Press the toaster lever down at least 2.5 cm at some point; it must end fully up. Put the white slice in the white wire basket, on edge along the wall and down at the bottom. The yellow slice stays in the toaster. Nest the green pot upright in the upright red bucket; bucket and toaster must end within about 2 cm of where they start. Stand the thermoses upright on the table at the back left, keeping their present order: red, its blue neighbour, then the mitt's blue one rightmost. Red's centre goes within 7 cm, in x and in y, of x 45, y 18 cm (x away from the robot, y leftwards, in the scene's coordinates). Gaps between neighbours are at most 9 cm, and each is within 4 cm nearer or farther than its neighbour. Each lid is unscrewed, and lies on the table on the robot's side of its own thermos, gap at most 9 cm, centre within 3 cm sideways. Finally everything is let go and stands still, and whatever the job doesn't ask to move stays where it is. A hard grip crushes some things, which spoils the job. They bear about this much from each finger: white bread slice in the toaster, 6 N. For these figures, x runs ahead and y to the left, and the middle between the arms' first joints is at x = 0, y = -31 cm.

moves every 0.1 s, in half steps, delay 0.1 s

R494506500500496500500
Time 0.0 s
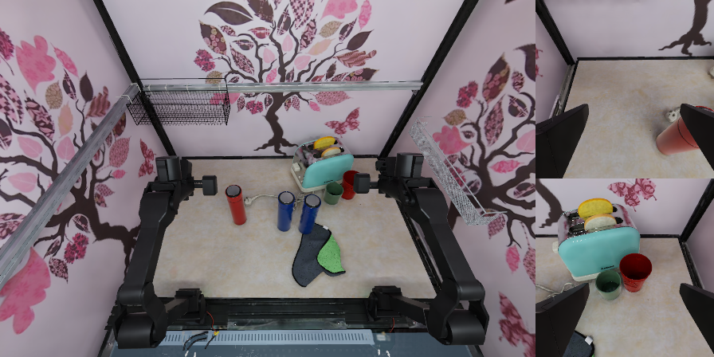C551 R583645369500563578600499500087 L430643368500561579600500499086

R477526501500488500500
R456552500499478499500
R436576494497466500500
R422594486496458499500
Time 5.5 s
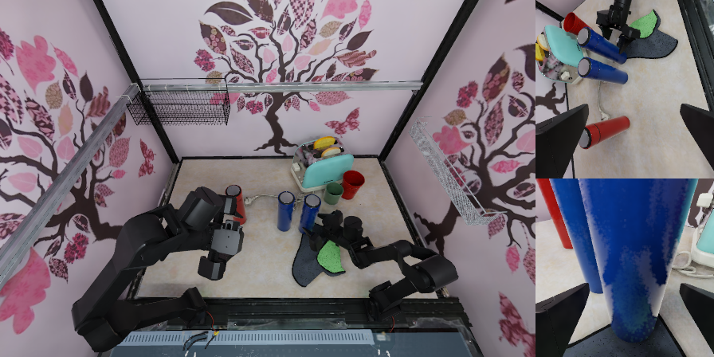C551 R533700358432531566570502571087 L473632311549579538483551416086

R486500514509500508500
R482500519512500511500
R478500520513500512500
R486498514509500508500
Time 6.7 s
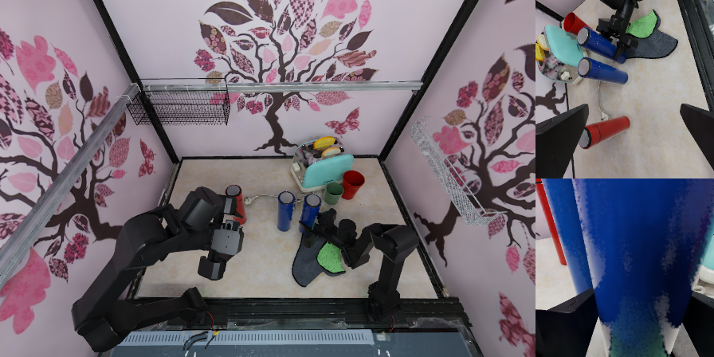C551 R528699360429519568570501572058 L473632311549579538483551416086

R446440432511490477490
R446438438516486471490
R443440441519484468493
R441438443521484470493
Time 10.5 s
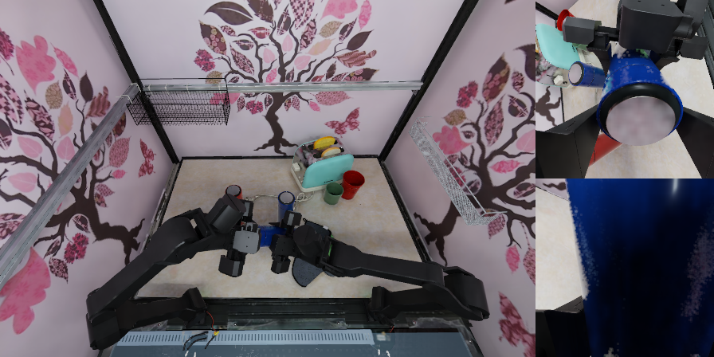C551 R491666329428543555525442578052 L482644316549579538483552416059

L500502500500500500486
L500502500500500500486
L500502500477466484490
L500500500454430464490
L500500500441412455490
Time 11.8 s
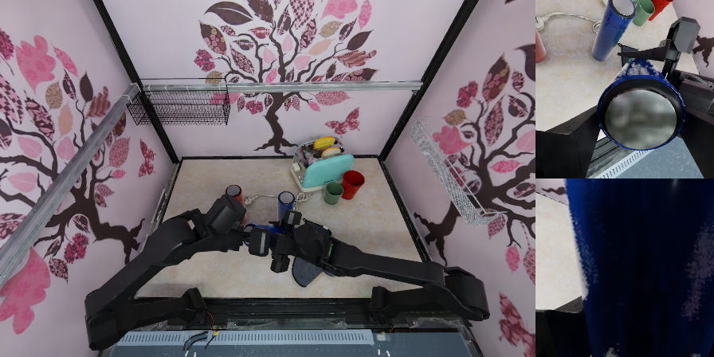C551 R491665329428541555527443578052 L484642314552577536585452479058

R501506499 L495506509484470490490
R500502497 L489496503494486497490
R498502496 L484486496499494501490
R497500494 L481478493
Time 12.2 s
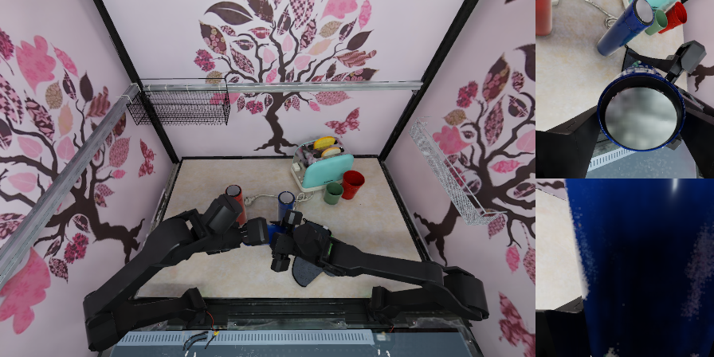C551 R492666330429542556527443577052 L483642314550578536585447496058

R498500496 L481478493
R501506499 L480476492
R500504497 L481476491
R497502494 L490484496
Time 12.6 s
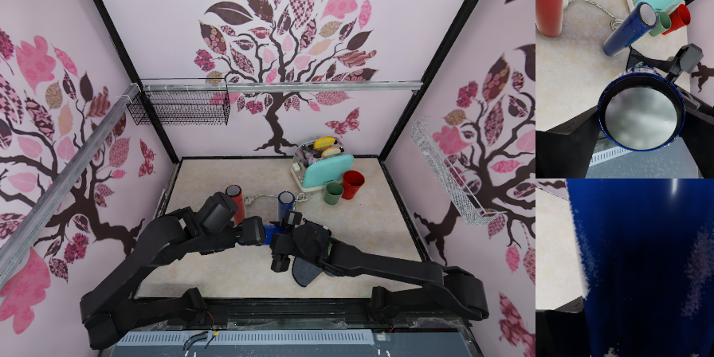C551 R492666329429543556526442577052 L479638313548579538586449496058

R501500501497500503490 L492488506501498501490
R500500500493500507490 L488486516503496503490
R500500500490500510490 L485482519506496503490
R499498499490500513490 L485484519
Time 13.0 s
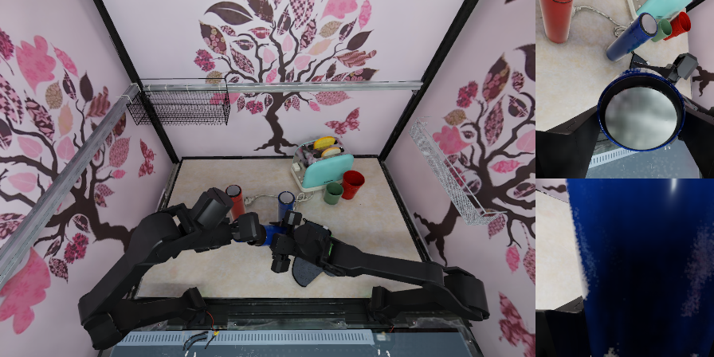C551 R491666329427542554527445579052 L477635315546579541587450497058

R499500499492500512490 L486486517503498503490
R500498500493500510490 L488488516502498504490
R500498500494500506490 L493490510
R500500500496500504490 L493490510504498501490
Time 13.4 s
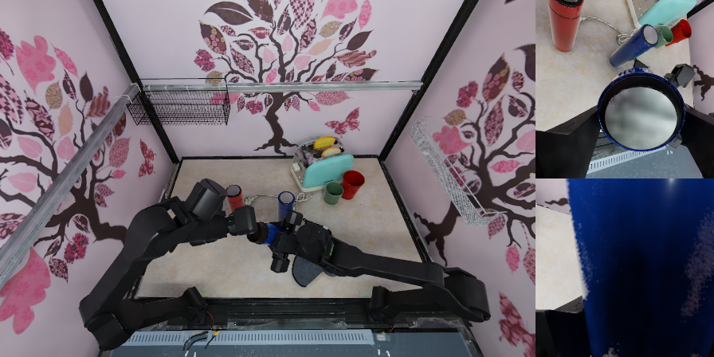C551 R491666329425539553531451581052 L474632318544579542588452498058

R500500500494500506490 L493490510
R500500500494500506490 L493490510501498501490
R500500500494500506490 L493490510503498503490
R500500500496500504490 L495494509
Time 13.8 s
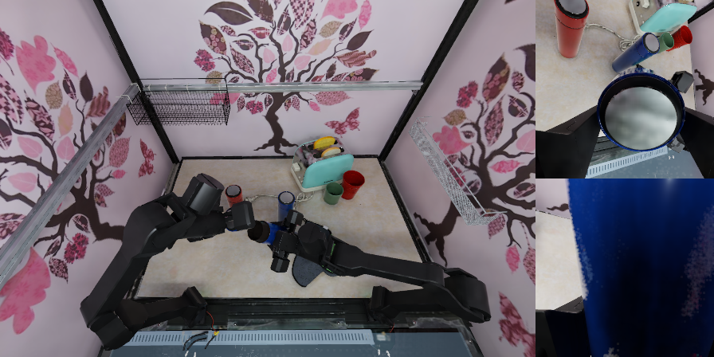C551 R491666329423539551533455583052 L472630320543579544588453498058

R500500500496500504490 L493494507
R500500500496500504490 L494494506501498501490
R500500500497500506490 L497494506
R499500499497500506490 L496494507
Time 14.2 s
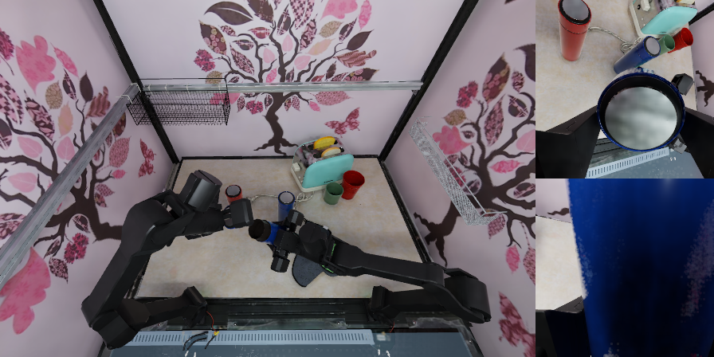C551 R491666329422537551534458584052 L471629321542579545589454498058

R500500500 L495494509
R500500500496500504490 L497494506501498501490
L496494504
R500500500496500504490 L494494506
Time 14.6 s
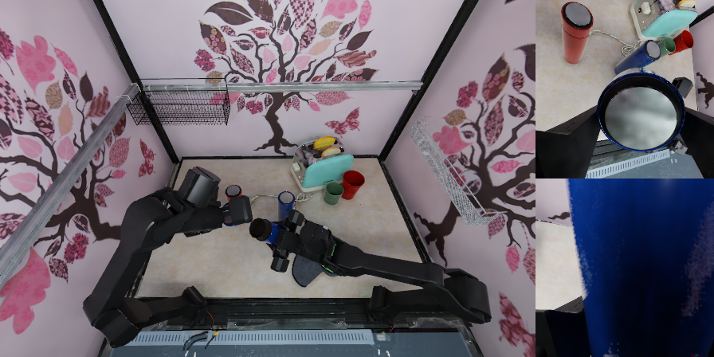C551 R491665329421536550536460584052 L470628323541579546589455499058

L493494507501498501490
R499500499497500503490 L497496506
R500500497486500514490 L500498503
R500498500478500526490
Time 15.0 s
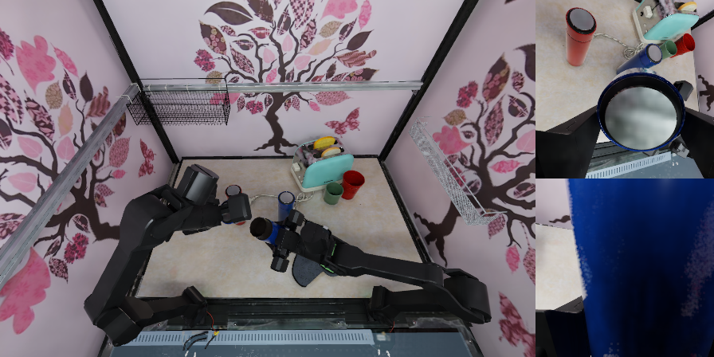C551 R491665329420535549537464585052 L470627324540579547590456499058

R500494500475500532490
R499494499475500532490
R499496499475500532490
R500496500474500533490
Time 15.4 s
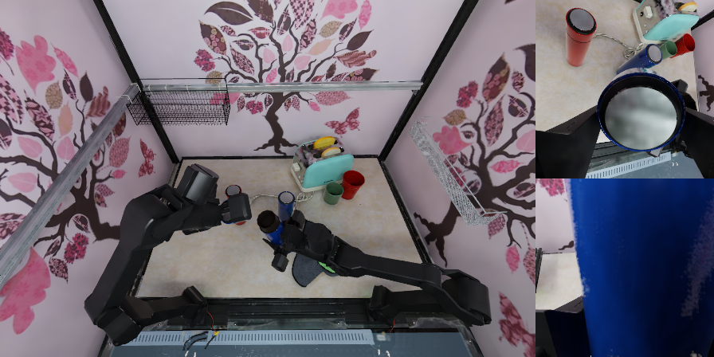C551 R491664328415525546544487589052 L470627324539579547590456499058

R501500501484500520490
R500500500494500506490
hold
hold
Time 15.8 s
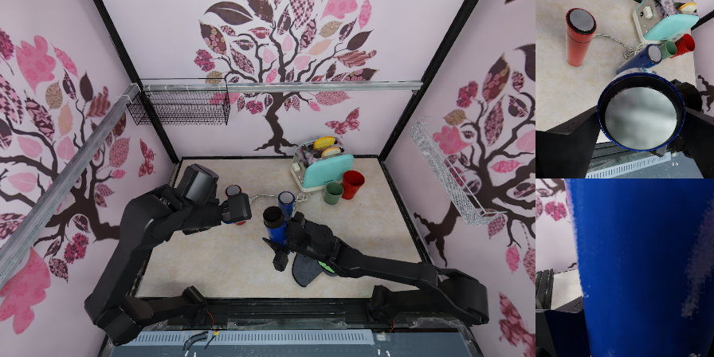C551 R490664328412520544545500589052 L470627324539579547590456499058

hold
hold
L499504504501500501490
L499514513502504507490
L498526523502506513490
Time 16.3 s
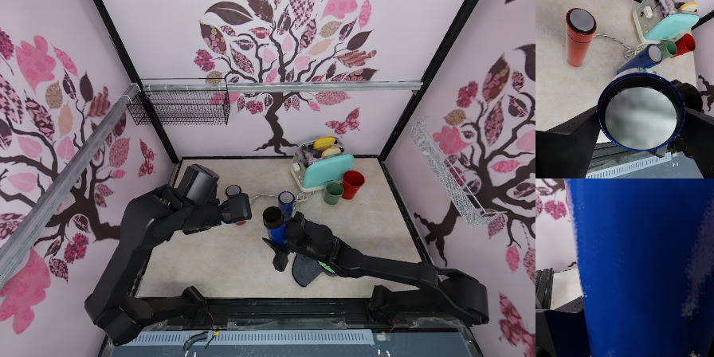C551 R490664328412520544545500589052 L469628325539579547590457498058

L498542534500508520490
L494558544499512524490
L487572551498516528490
L481582554495518531490
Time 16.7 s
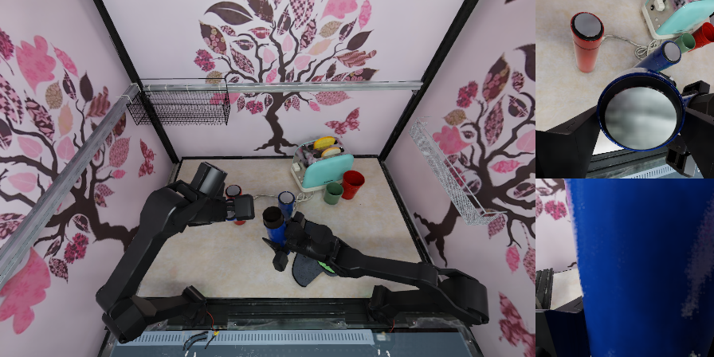C551 R490664328412520544545500589052 L468637331531584545595469492058

L474592553492520534490
L464602552489524534490
L454612545488526533490
L449616537487528531490
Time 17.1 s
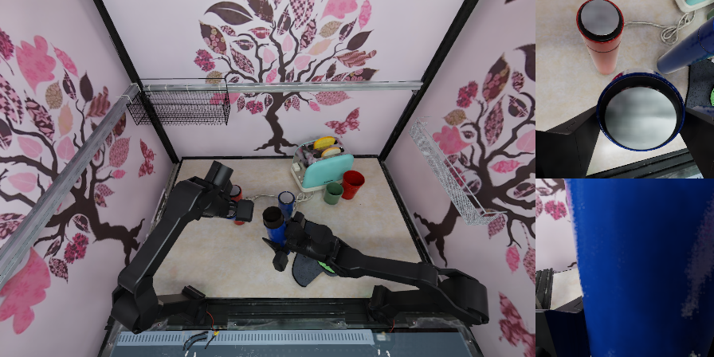C551 R490664328412520544545500589052 L462656341518592535597490478058

L443618525484530529490
L438618516481530526490
L435614502479530522490
L438608490478530518490
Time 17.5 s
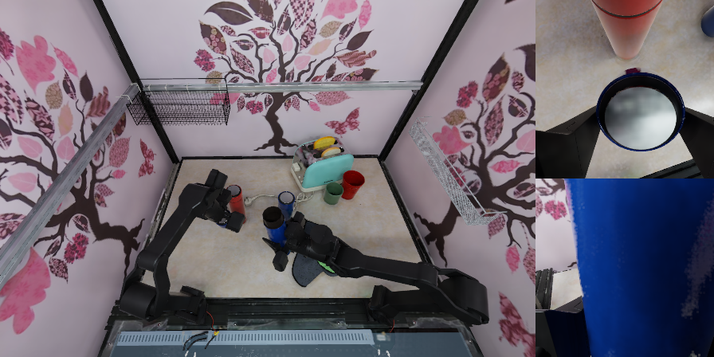C551 R490664328412520544545500589052 L450680345507597521591503459058

L442602480478528515490
L447592474479526510490
L454580470480524506490
L461566468485520505490
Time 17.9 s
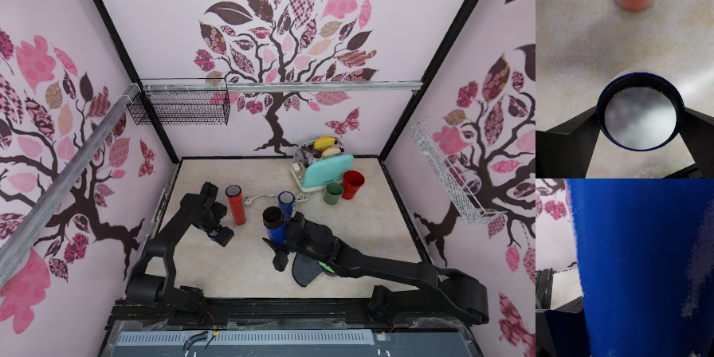C551 R490664328412520544545500589052 L437701340501600504580502440058

L470552471487516502490
L480538478490512502490
L488522486494508500490
L494508494
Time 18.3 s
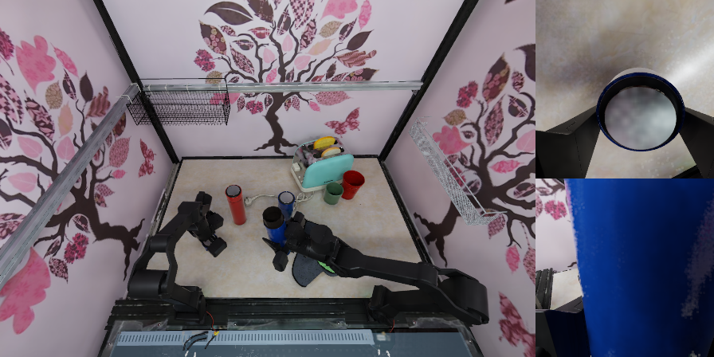C551 R490664328412520544545500589052 L433708335501600498575498434058

hold
hold
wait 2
L500504508
L500506520
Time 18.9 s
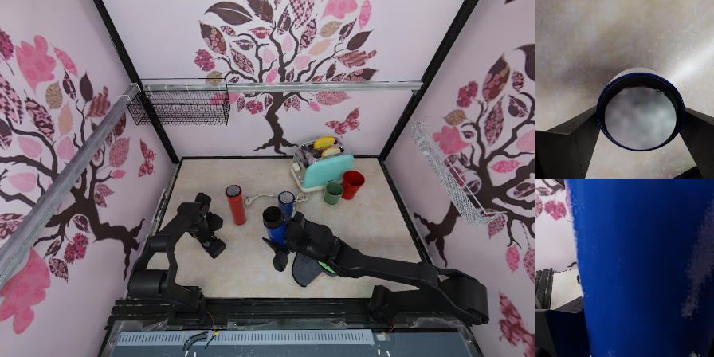C551 R490664328412520544545500589051 L433709335501600497574498433058

L501506523
L502506521
L502508521
L502510521
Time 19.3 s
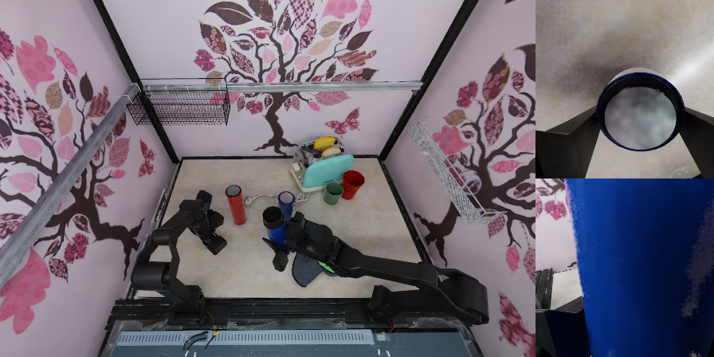C551 R490664328412520544545500589051 L433711339501600497574498433058

L499510521
R499500499500498500504 L500508520
R500500500500500500490 L502510521
R500500500500500500493 L500512520
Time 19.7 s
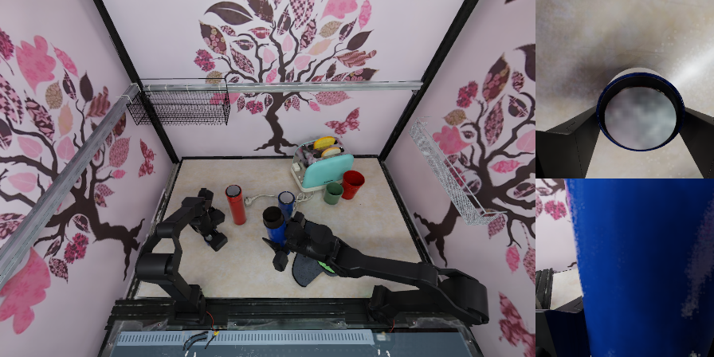C551 R490664329412520544545500589051 L433712343501600497574498433058

R500500500500500500493 L502514518
R500500500500500500493 L500514517
L500516514
L500518511
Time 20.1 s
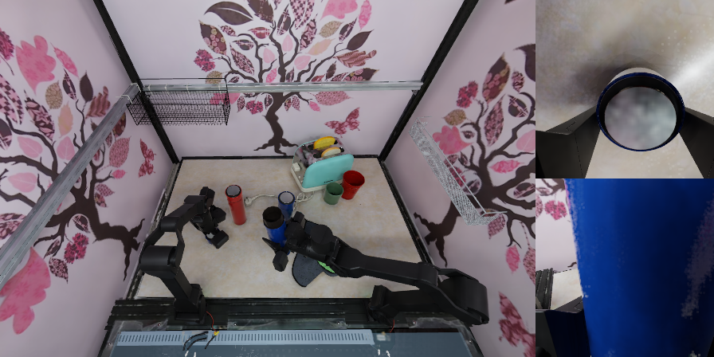C551 R490664328412520544545500589052 L433715346501600497574498433058

L500514506499500501520
L500506500499500501520
L500502500500500500515
hold
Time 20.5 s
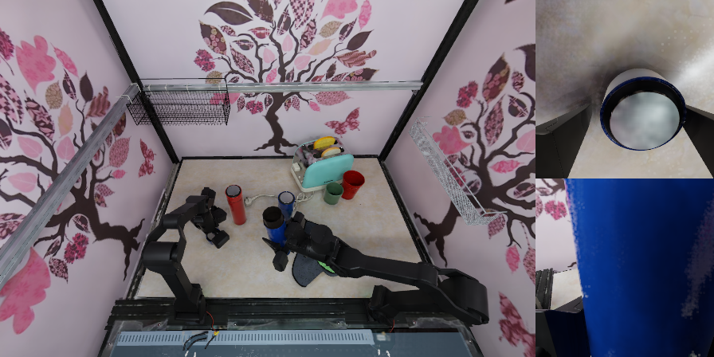C551 R490664328412520544545500589052 L433717347500600497574497433080

hold
hold
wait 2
L506456494
L511412488
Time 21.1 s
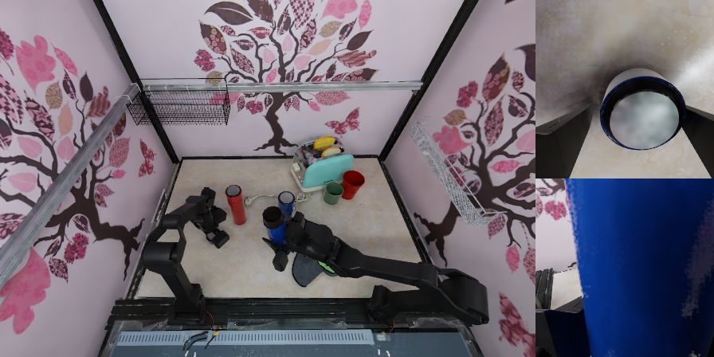C551 R490664328412520544545500589052 L433715347500600498574498433078

L522390482506504494500
L529394475510508487500
L538398472514510483500
L542400468514510483500
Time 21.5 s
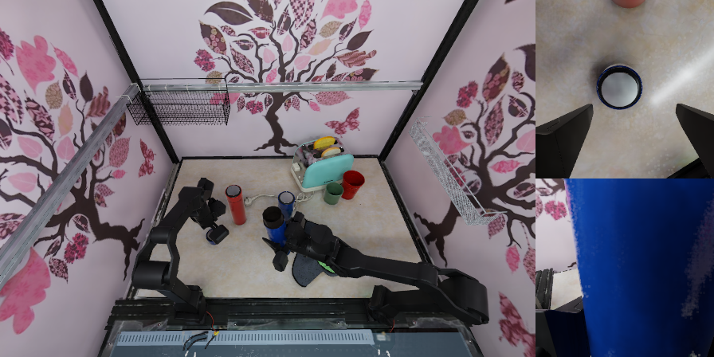C551 R490664328412520544545500589052 L438696344505600501572497431078

L546402466514510480500
L549402466514512480500
L553406465515512481500
L554406463515510481500
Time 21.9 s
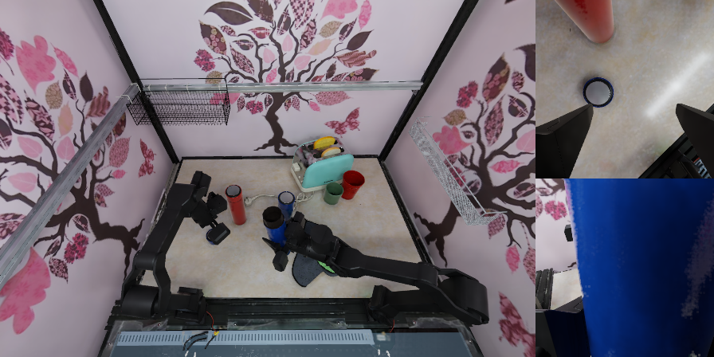C551 R490664328412520544545500589052 L447676337519598510566495425078

L559408465515510481500
L560408466515510481500
L563412469515512481505
L567412470514512480505
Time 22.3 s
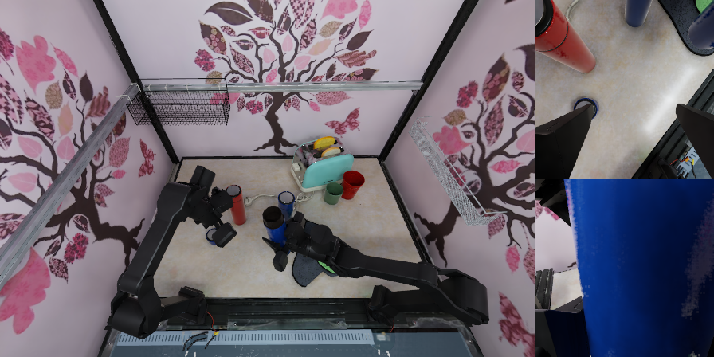C551 R490664328412520544545500589052 L459658331532593519560495420078

L570414473514510480505
L572414474515510481500
L574418480515510481500
L579420484515510481500
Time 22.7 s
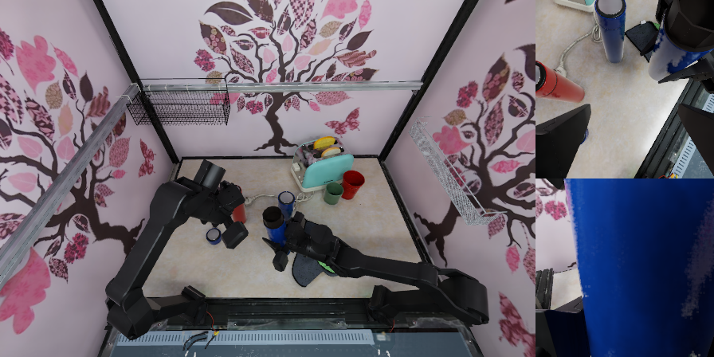C551 R490664328412520544545500589052 L473641326545586525553496415082

L585424492515510481500
L588426498515510481500
L551456502508506488500
L517484502
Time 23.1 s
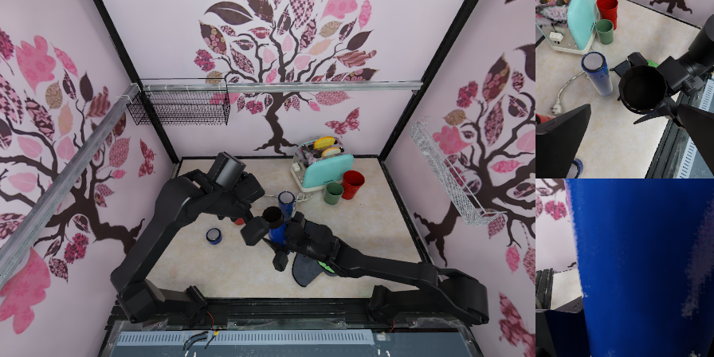C551 R490664328412520544545500589052 L489627325556577530548499412082

hold
hold
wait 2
L507512501
L513520501
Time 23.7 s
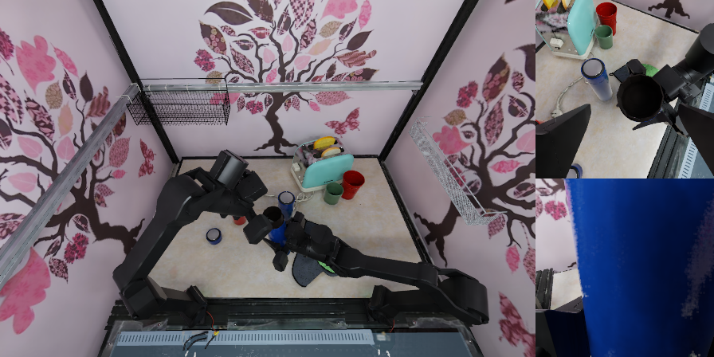C551 R490664328412520544545500589052 L491626325557576530547499412082

L513520504
L513520504
L514522502
L511520503
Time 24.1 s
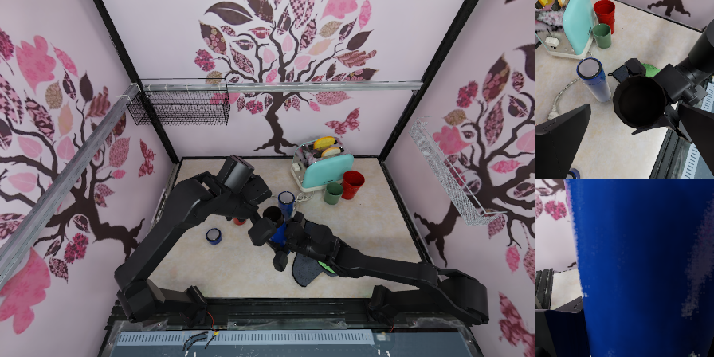C551 R490664328412520544545500589052 L494631326557576529547499412082

L511520503
L513522504
L513520504
L513520504
